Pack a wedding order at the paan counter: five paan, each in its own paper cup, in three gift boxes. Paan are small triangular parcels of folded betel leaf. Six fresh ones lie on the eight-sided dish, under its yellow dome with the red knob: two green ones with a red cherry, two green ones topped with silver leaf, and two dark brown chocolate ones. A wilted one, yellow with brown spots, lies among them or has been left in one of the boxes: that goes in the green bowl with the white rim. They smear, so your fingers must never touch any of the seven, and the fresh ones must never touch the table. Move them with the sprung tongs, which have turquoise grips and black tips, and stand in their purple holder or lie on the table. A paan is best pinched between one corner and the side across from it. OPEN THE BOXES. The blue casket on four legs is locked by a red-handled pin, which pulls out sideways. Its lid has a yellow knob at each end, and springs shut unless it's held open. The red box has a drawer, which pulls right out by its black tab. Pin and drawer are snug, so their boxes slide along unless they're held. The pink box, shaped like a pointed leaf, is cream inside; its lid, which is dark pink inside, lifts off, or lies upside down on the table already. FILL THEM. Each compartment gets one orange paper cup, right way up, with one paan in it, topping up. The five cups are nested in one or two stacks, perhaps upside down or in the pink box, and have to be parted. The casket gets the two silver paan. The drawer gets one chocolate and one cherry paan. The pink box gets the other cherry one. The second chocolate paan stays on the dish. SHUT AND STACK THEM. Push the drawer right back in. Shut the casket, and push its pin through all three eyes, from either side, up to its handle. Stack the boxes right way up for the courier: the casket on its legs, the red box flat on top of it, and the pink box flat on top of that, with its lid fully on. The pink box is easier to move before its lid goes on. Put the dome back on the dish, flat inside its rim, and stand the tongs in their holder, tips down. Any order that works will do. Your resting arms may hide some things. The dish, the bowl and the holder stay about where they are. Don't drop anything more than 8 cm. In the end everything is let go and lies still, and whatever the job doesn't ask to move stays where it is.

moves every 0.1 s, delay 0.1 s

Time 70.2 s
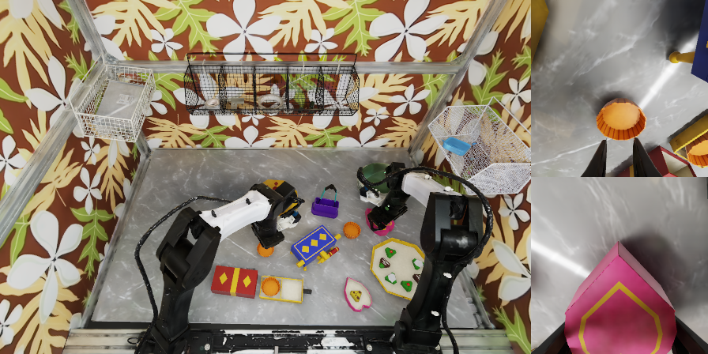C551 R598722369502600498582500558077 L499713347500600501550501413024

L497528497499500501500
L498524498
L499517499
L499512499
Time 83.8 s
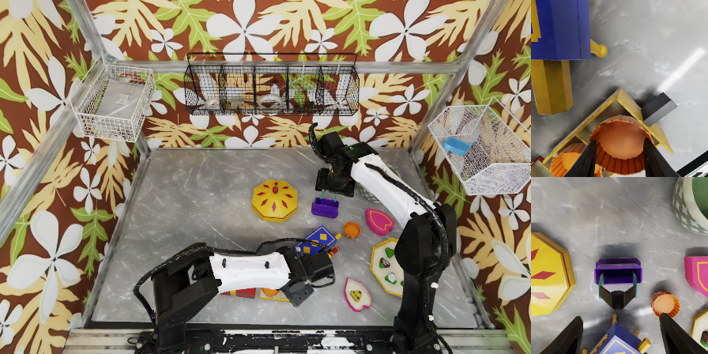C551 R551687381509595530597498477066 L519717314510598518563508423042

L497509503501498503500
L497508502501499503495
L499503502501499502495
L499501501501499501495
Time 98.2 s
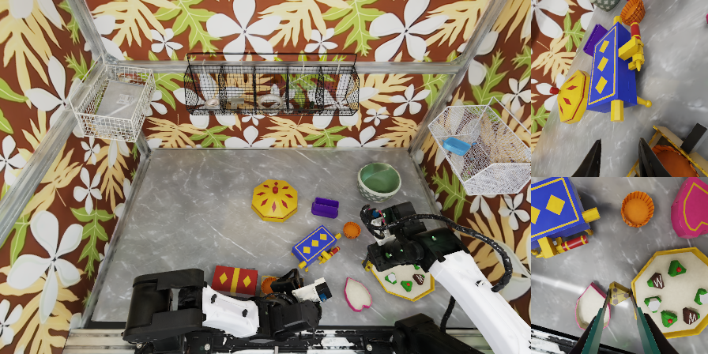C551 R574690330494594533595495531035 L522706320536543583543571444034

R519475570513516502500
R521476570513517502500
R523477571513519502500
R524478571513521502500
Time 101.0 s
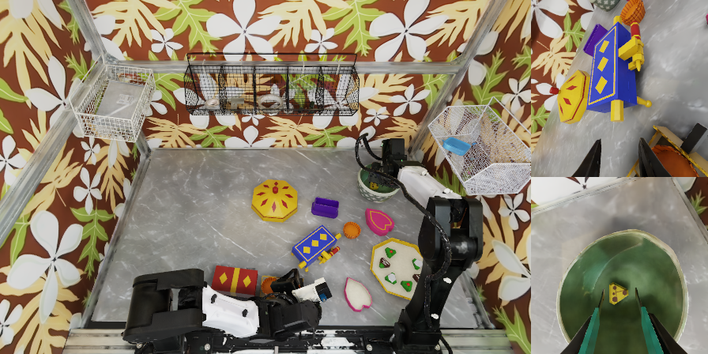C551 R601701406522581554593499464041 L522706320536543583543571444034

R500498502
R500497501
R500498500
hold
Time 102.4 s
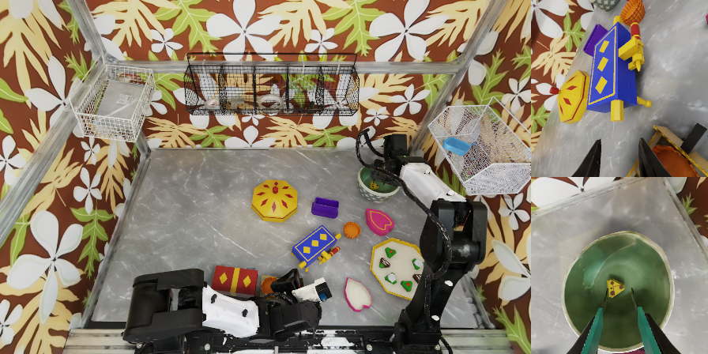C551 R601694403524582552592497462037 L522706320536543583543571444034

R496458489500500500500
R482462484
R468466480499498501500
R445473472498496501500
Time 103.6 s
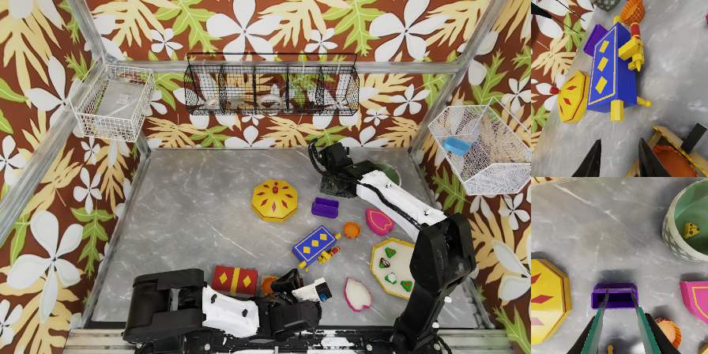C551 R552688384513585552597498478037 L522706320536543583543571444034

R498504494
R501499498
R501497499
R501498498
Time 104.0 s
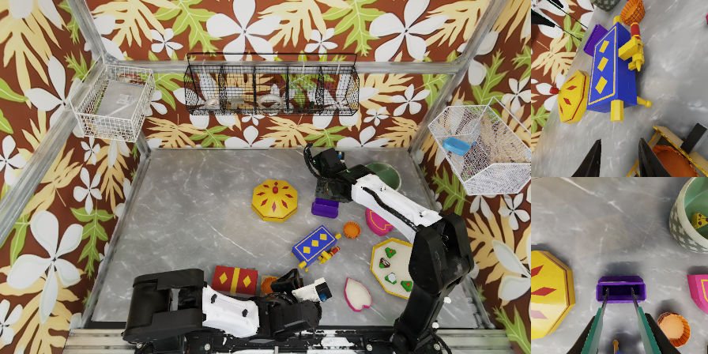C551 R550690382513585551597498477037 L522706320536543583543571444034

R500498498
R501498498
R501498498
R501499498
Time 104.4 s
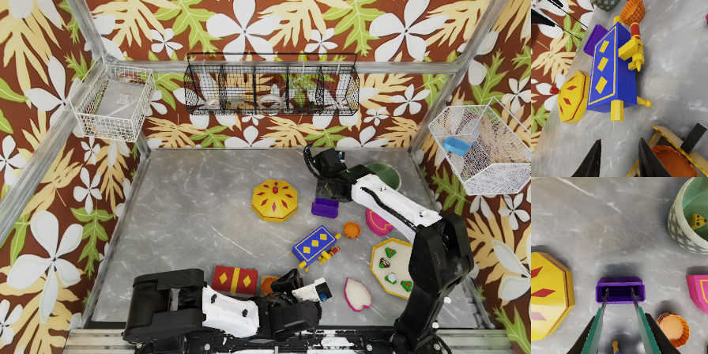C551 R551690383514585552597498476037 L522706320536543583543571444034

R500499498
R500499498
R500499498
R500499498
R499503498501500500500
R497507498502499500500
R497510499
R495508503503499501500
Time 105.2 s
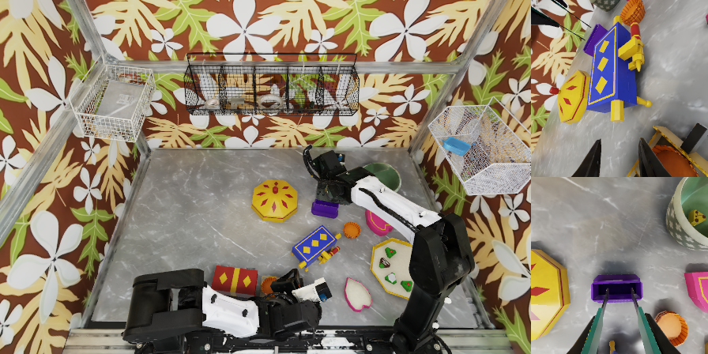C551 R551692381516585550597496476037 L522706320536543583543571444034

R495506506504499502500
R495506507504500502500
R496509507503500502500
R496511508503500502500
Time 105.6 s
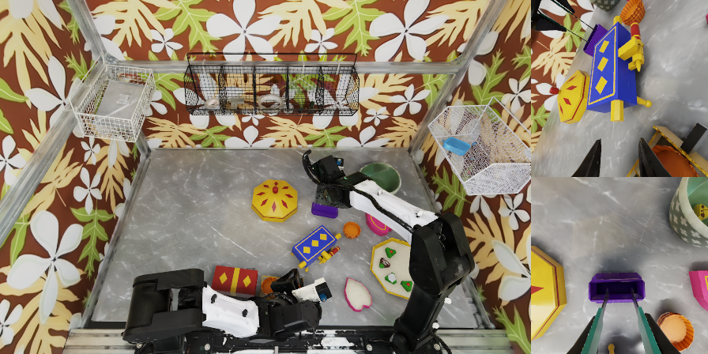C551 R551696381515585551597497476037 L522706320536543583543571444034

R496514508503499501500
R497518508
R498521507
R499523506500500500500
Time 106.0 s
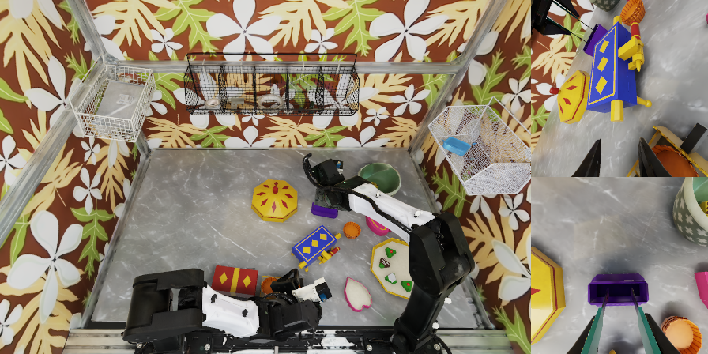C551 R551699381515584552597498476037 L522706320536543583543571444034

R499520506
R498515506
R498511505
R498509505
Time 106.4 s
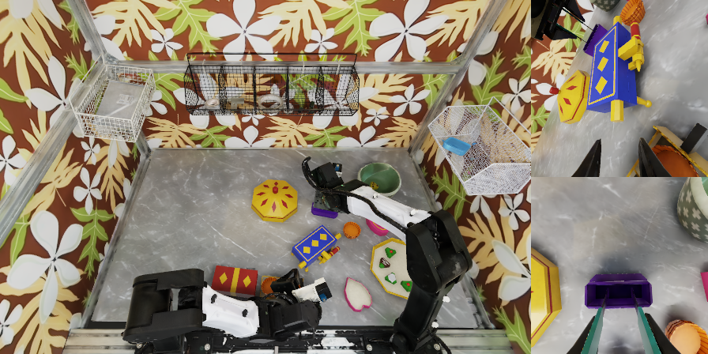C551 R551702381515584552597498476037 L522706320536543583543571444034

R499509504
R499509504
R499508503
R499505502
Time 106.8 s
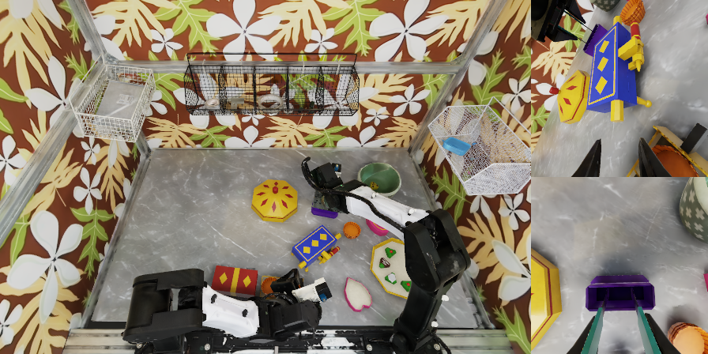C551 R551703382515584552597498476037 L522706320536543583543571444034

R499502501
hold
hold
hold
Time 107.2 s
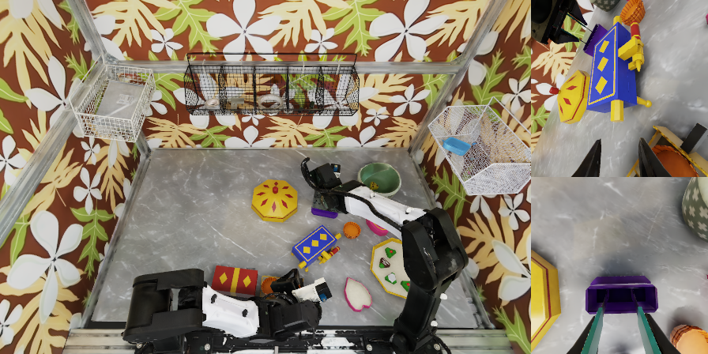C551 R550704382515584552597498476037 L522706320536543583543571444034

hold
R500500499499499500529
R500500499499499500529
R500500499499499500515
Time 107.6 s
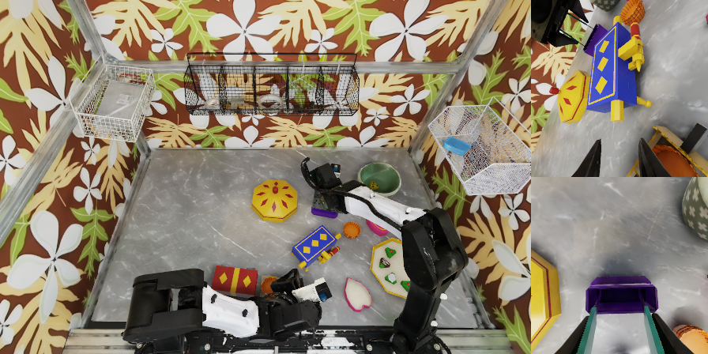C551 R550704382514584553597498476057 L522706320536543583543571444034

R500501499
R496492495500499500500
R493482491501499500500
R494478489
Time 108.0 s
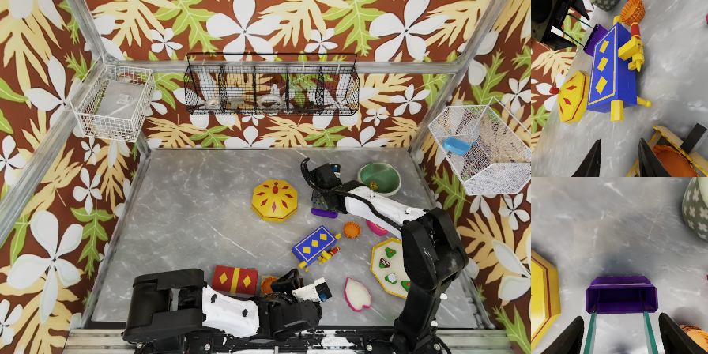C551 R550704382515584552597497477065 L522706320536543583543571444034

R496474489
R499468489502501501500
R501465487502502501500
R500463485502503501500
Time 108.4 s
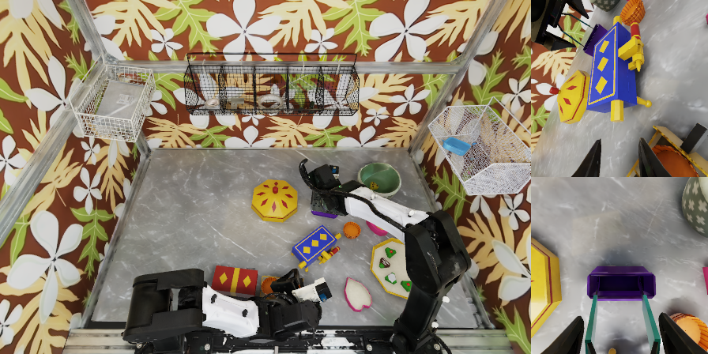C551 R549702378515585550598496479065 L522706320536543583543571444034

R499462484502503501500
R498462482502503501500
R499463481502503501500
R511463483495511505500
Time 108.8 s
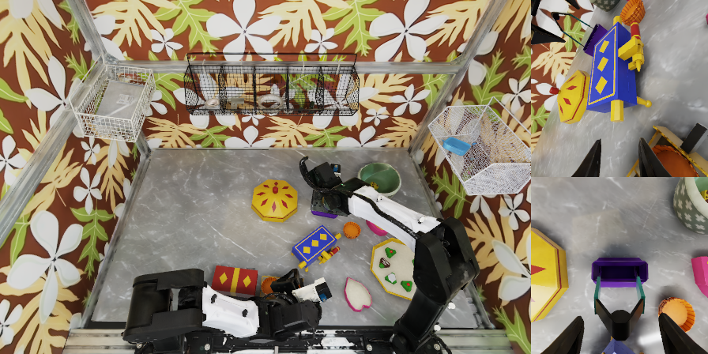C551 R548695374515586549598496479065 L522706320536543583543571444034

R523462487488519508500
R527459486484524511500
R530466481481526512500
R528492472476526513500
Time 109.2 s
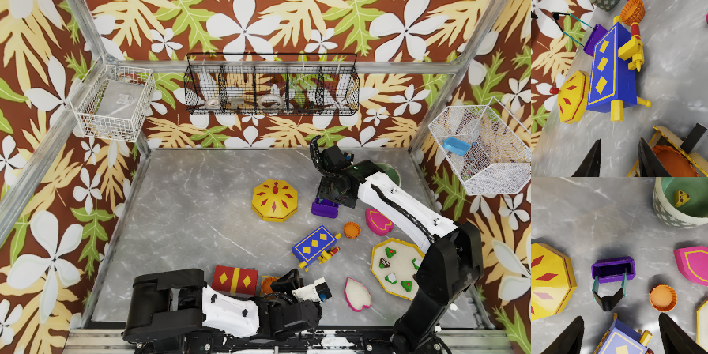C551 R553682374514589542593503464065 L522706320536543583543571444034

R527510469474526514500
R525534474476526514495
R522548482480525514495
R519560484482522513492
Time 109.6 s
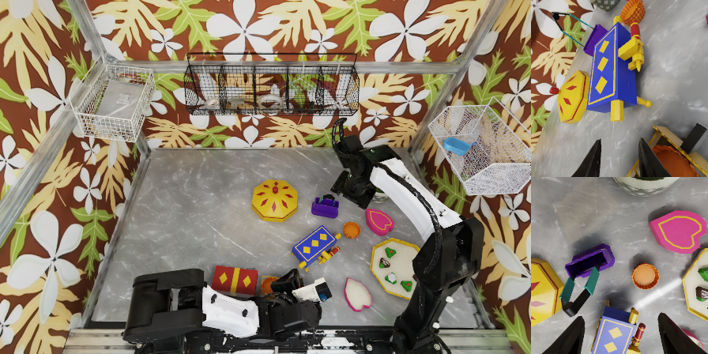C551 R563685369510597520580504440062 L522706320536543583543571444034

R517567486483520512492
R513554489487516509492
R509539491491512506492
R502518495496507504492
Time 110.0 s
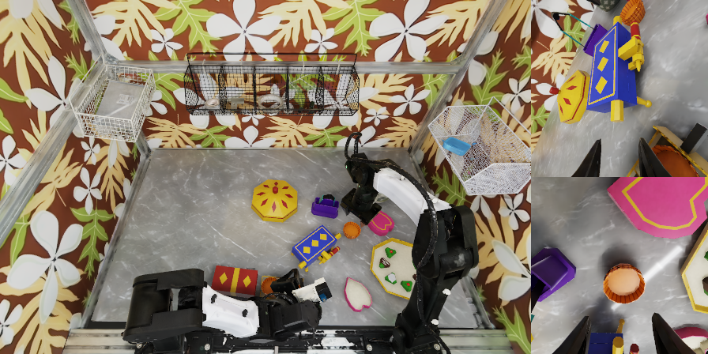C551 R570705363504600499567497426051 L522706320536543583543571444034

R499506497498505503492
R499501498499503502492
R500501496498503501492
R500501495498503501492
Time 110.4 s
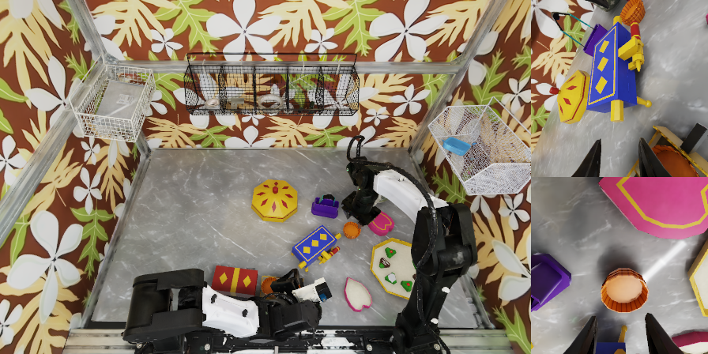C551 R570708364501600499565498424039 L522706320536543583543571444034

R501501494497502501492
R501501495497502501492
R501500495498501500492
R501500496498501500493
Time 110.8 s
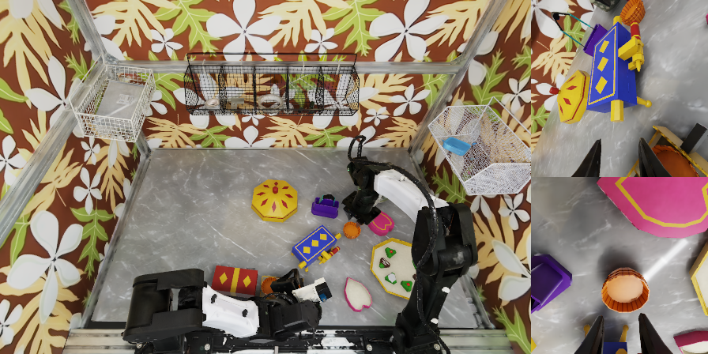C551 R570708364500600499563499423028 L522706320536543583543571444034

R500500497
R500500497
hold
hold
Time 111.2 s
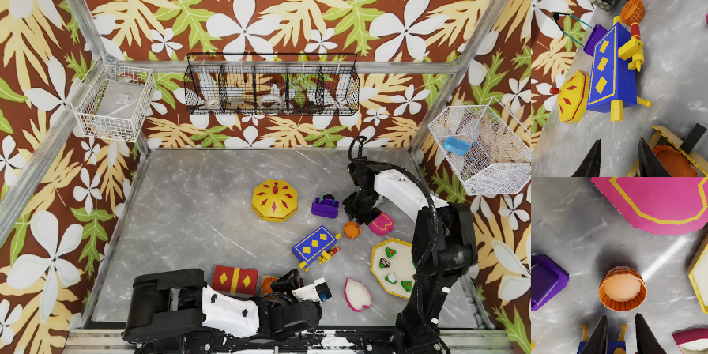C551 R570708363500600497563498422023 L522706320536543583543571444034

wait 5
R500509502502500500500
R500519503503500500500
R500525501
R500524502
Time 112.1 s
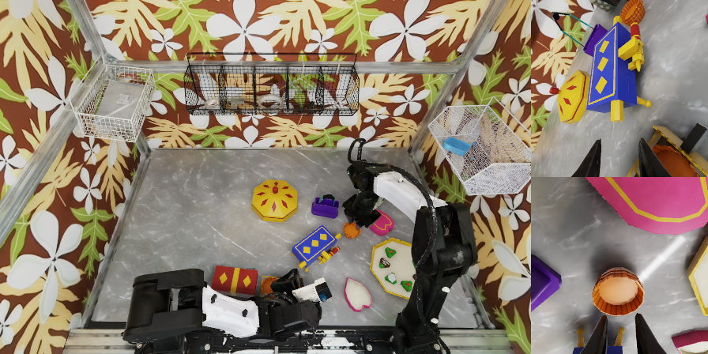C551 R571711361500600496563496422023 L522706320536543583543571444034

R500520503503500500500
R500518503502500500500
R499512503
R499507504
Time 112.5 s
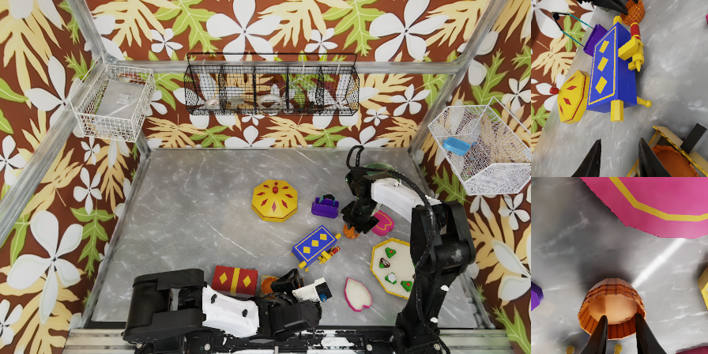C551 R571718360501600495563496422023 L522706320536543583543571444034

R499503503
R500502502
R500502502
R500502501
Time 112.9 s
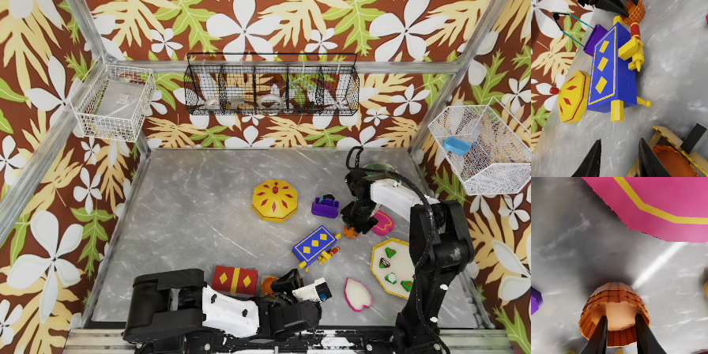C551 R571719361500600496563497422023 L522706320536543583543571444034

R500501501501500500523
R500500501501500500523
R500499501500500500512
R500500500500500500507
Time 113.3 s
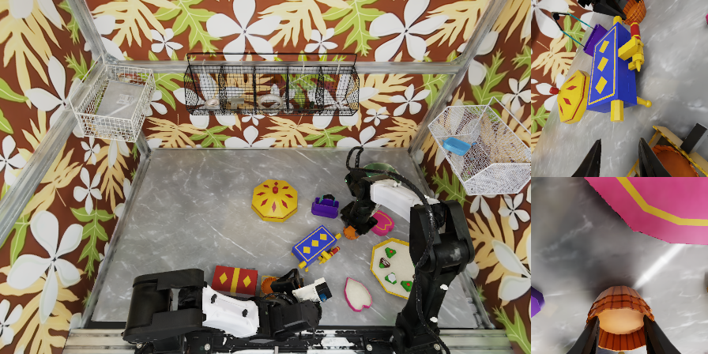C551 R571719361500600497563498422037 L522706320536543583543571444034

R500500499500500500507
R500500499500500500507
R500500500500500500507
R500500500500500500507
R500500500500500500507
R500500500500500500507
R500493501502500500507
R499486503504500501507
R499484504505500501507
R499483505506500501507
R500482501504500501507
R500482498503500500507
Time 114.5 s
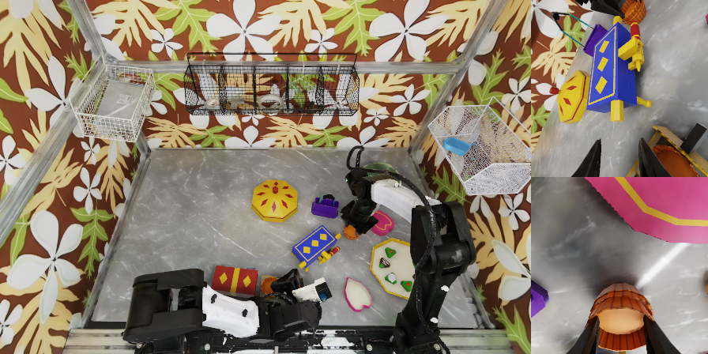C551 R571718362500600499563499422037 L522706320536543583543571444034

R500476497498500499507
R500470498493500498507
R499462490496502499507
R498463479499503499507
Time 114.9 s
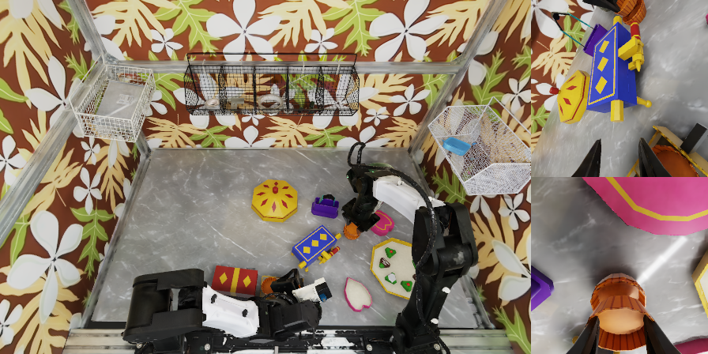C551 R571712362500600497562498422037 L522706320536543583543571444034

R498470456499504499507
R496468445500504500507
R494474438502504500507
R493483434502506500507
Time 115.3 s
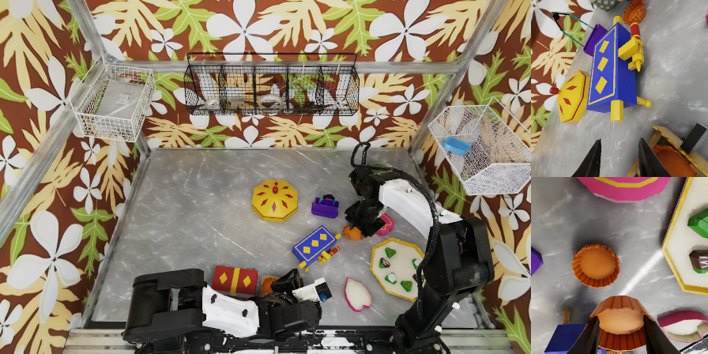C551 R570704350500600497560497420037 L522706320536543583543571444034

R492496431501506500507
R492503433502507500507
R492514438502507501507
R492523444503507501507
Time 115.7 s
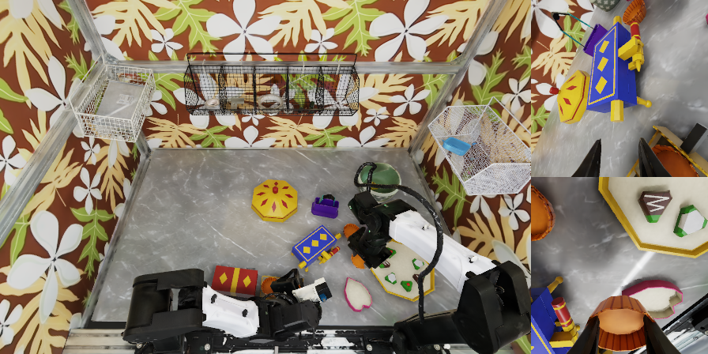C551 R567704326500600496558497418037 L522706320536543583543571444034

R495524459502505501507
R496520472502504500507
R496509490503503501507
R496502499503502501507
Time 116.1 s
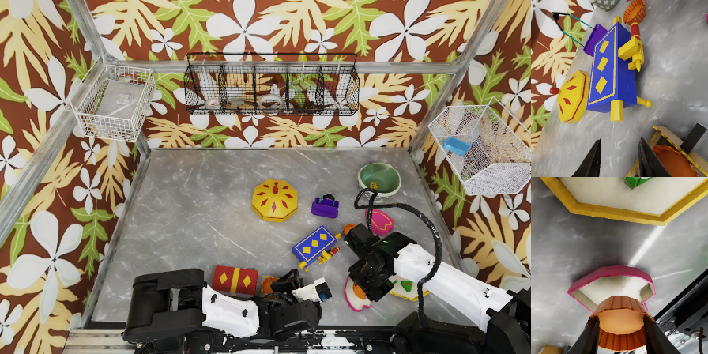C551 R566713310502600494556494417037 L522706320536543583543571444034

R497497504504502502507
R498496504503501501507
R498496503503500501507
R499497502502500501507
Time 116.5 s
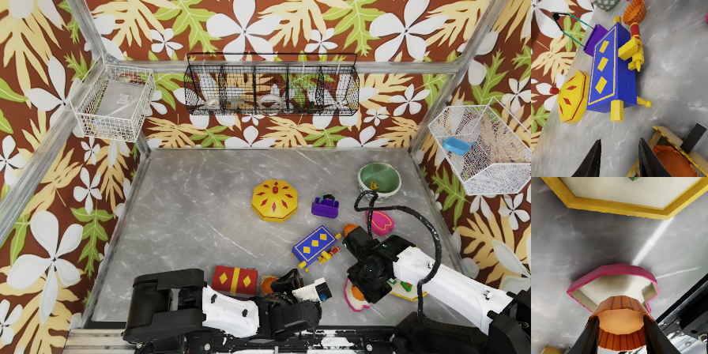C551 R566713310501600496554496416037 L522706320536543583543571444034

R499497502502500501507
R499498502501500500507
R500499501501500500507
R500499501500500500507
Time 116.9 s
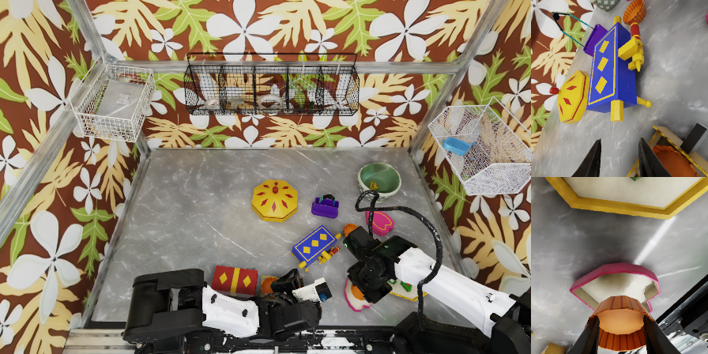C551 R565713310500600497554498416037 L522706320536543583543571444034

R500499501501499500507
R500499501500499500507
R500499501500499500507
R498506503501502503507
R496514505503506506507
R497517503502505505507
R498516501500504504507
R497512501500503503507
R498513501500502503507
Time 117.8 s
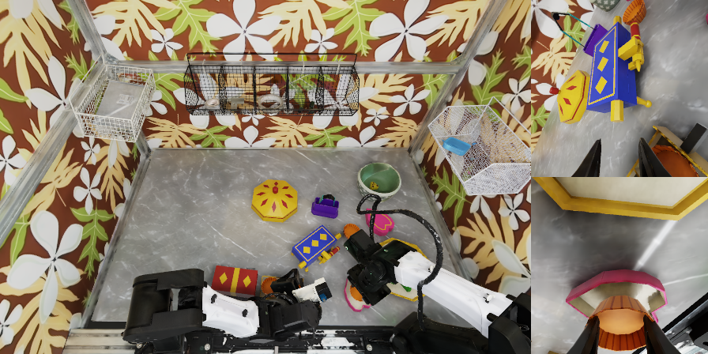C551 R565716311498600500552501414037 L522706320536543583543571444034

R500515497498502502507
R501515495497502501507
R500511496497501501507
R499507497498501501507
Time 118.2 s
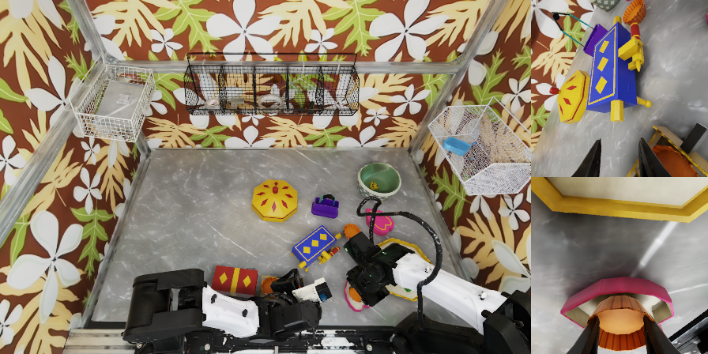C551 R565720311497600500551501414037 L522706320536543583543571444034

R499505498498501501507
R499504497498501501507
R500504496497501501507
R500504496497501501507
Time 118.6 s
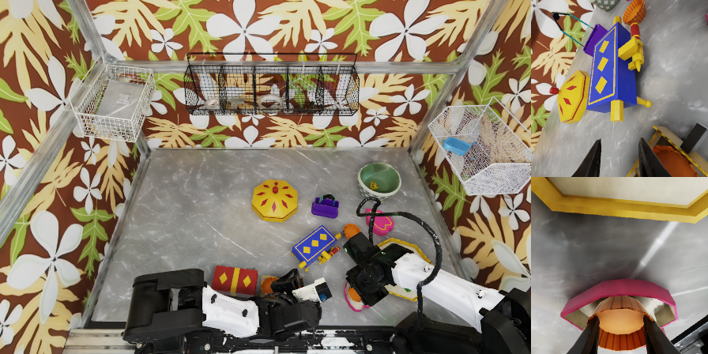C551 R565720311497600500551502414037 L522706320536543583543571444034

R500504496497501501495
R500502497498501501495
R500501499499501501495
R500500499500500500495
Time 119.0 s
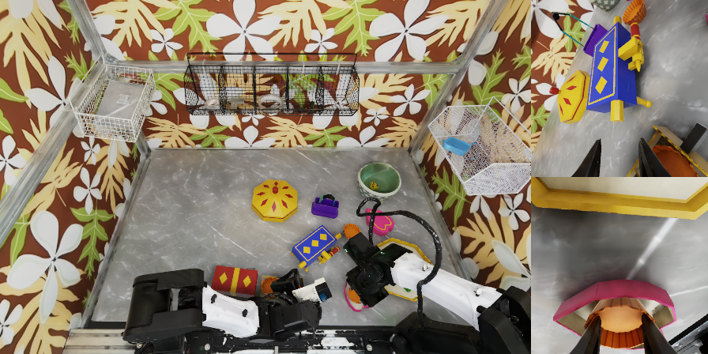C551 R565721310496600498550500414034 L522706320536543583543571444034

R500500500500500500495
R500500500500500500495
R500500500500500500495
R500500500500500500495
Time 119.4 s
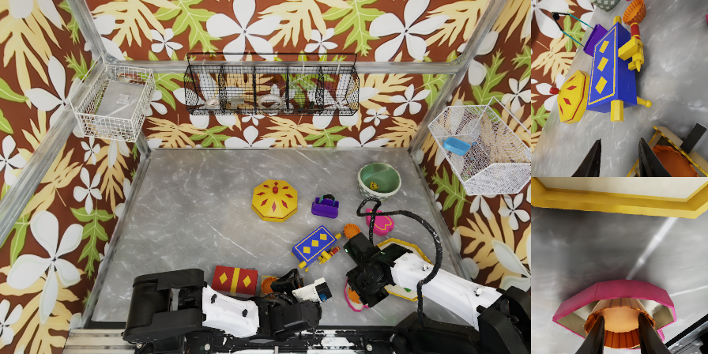C551 R565721310496600498550500413027 L522706320536543583543571444034

hold
hold
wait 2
R498496503503500502500 L506502509
R497492505505500503500 L512503517500501498500
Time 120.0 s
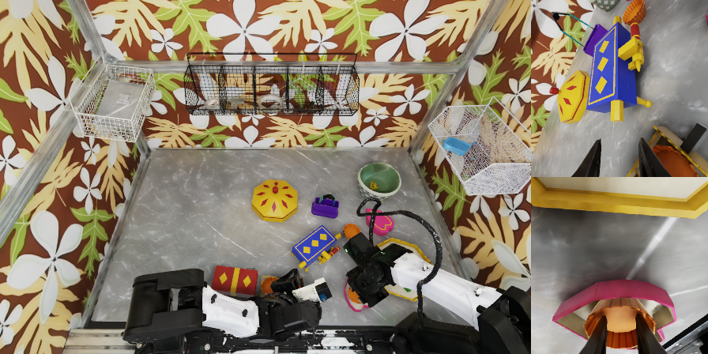C551 R565721310496600498550500413024 L522706320536543583543571444034

R496490506506500504500 L514505520
R496490506506500504500 L513504522500500498500
R497491505505500503500 L512503519
R497491505505500503500 L511504517500500499500
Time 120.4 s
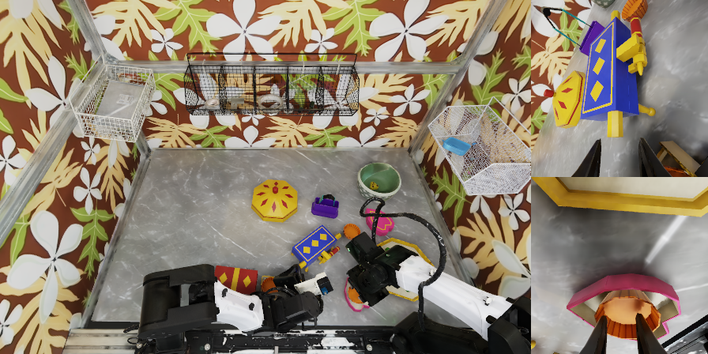C551 R564719311493600503550506414024 L524709325535544583542571444034

R499488503504500502500 L508502512
R500486501 L506500508
R500481501496500497500 L505498505
R498476503490500494500 L504498504
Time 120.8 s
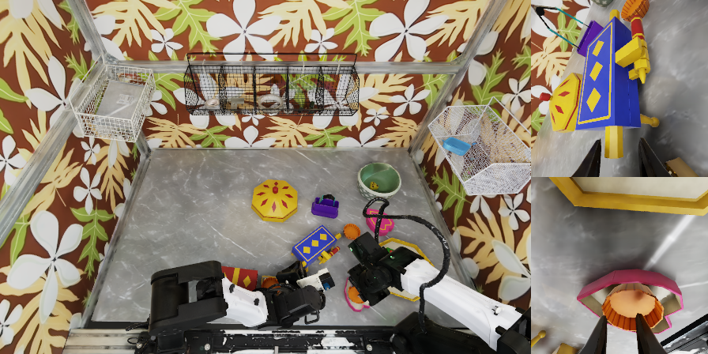C551 R564717312491599506550510414024 L526710328535545582542571444034

R497480505491500495500 L503498504500500498492
R499488502495500496500 L503498504500500499492
R503494495497500498500 L502498504500500499484
R503495496 L502499502500500499484
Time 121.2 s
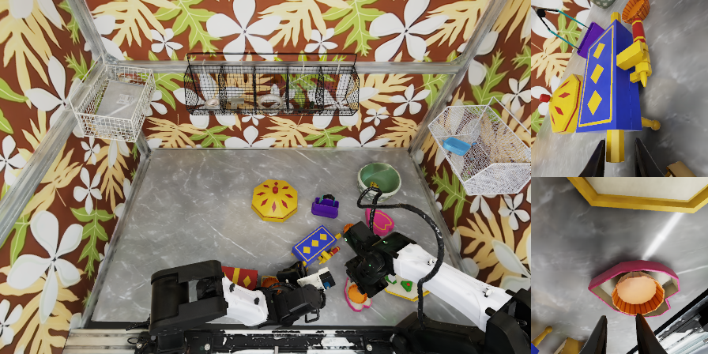C551 R563712313495600499550501413024 L526710328535544582542571444024

R501494500 L501500501500500500487
R500494501 L501501499500501500493
R499494502 L501501499500501500494
R499495503 L501501499500501500495
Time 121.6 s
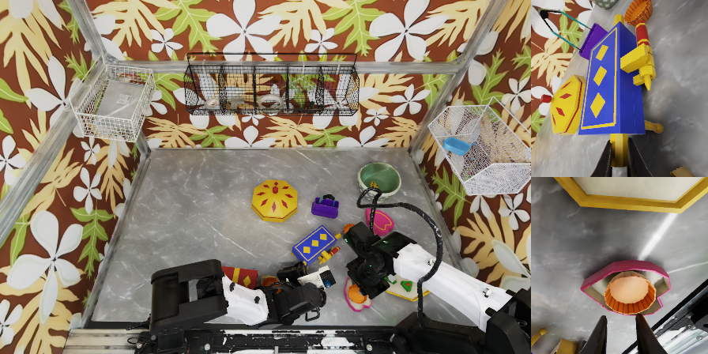C551 R564712312496600497550499413024 L526709329535544583543571444014

R499497502
hold
hold
hold
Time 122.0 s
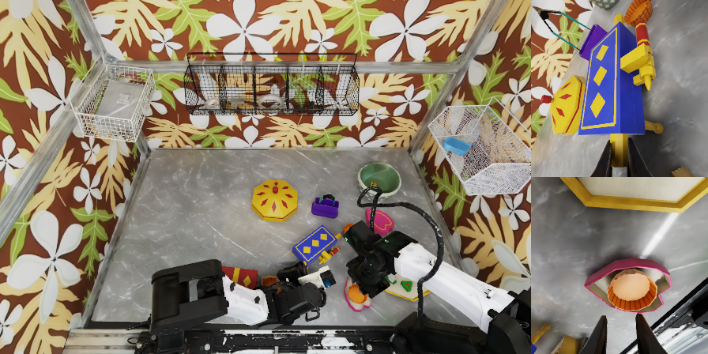C551 R563711313496600498550500413024 L527709329536544583543571444014

R496495504502482504500 L498499500500505499490
R493491508503464509500 L496497502500510499490
R491489512505452511500 L491497504500512499490
R489490513507446512500 L486497505500513500490
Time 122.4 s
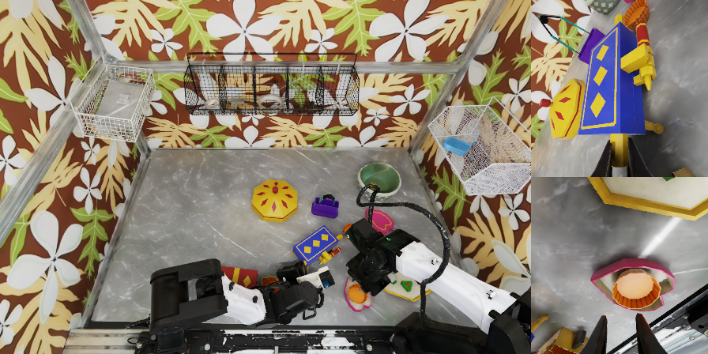C551 R563709314492600498563504422024 L526709329540543581541571442014

R488492511509443512500 L483497505500512500490
R488493512511442512500 L481498506500511500490
R488494512513441511500 L480498507500510500490
R487494514515441512500 L479498507500510500490
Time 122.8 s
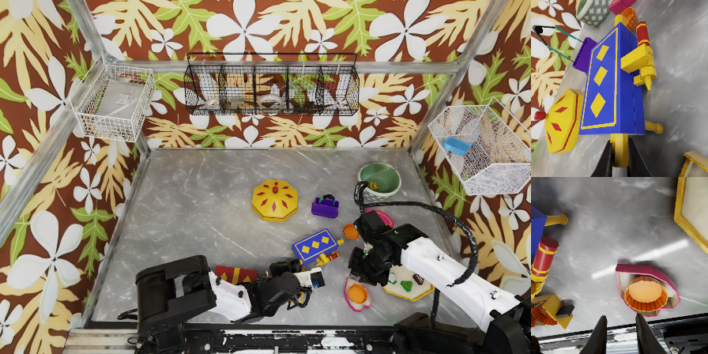C551 R561706318482598499591516463024 L523709330552544573531570436014

R486495516518442512500 L476499508500508501490
R485495517520442512500 L474500509500506501490
R484495518522443512500 L479500506
R484494519524443512500 L486500503
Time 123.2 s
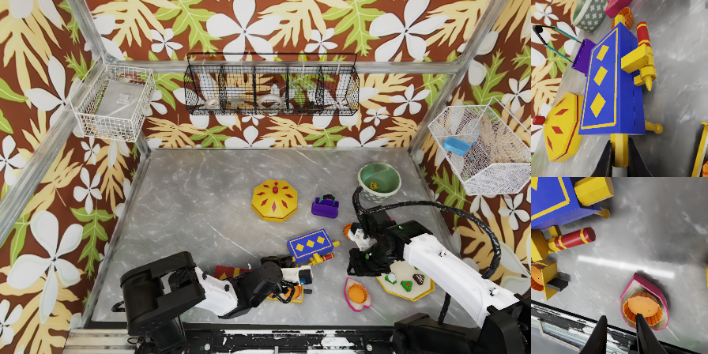C551 R559705321473596501595526517024 L518709333559544567525570433014

R484494520526444512500 L491500501
R484494520528445512500 L491500501
R483494520530445512500 L491500501
R483494520531446511500 L491500501500497501490
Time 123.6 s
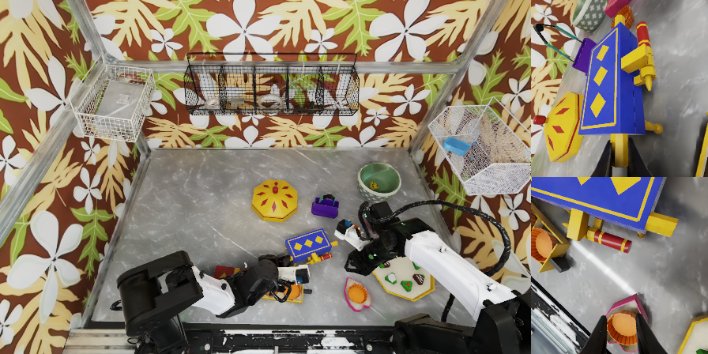C551 R557704325464593504571525566024 L517709333560544567524570433014

R483494519533447511500 L492500501
R484494519534448510500 L494500501
R484495519536449509500 L495501502
R484497518536449508500 L497501502
